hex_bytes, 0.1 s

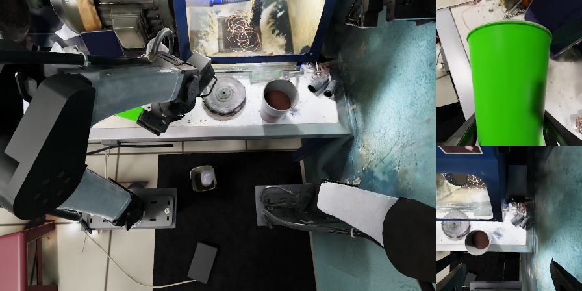R 247 277 284, -1 88 47, 100 -1 4, 90. L -177 553 248, -57 80 21, 37 2 93, 66. Camera 975, 0 96 28, 100 0 0

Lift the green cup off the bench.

80080080080080080003E8447F777D7EB7E6806570
